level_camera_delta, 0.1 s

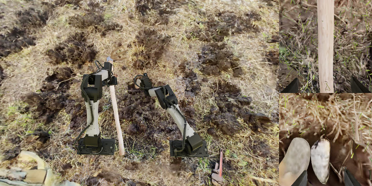R 36 1157 746, -8 65 75, 99 -1 12, 53. L -249 1054 678, -4 96 27, 99 0 15, 75. Camera 1170, -1 87 49, 100 1 0

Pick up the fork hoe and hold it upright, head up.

R502446496508494502539 L499537500497499500499
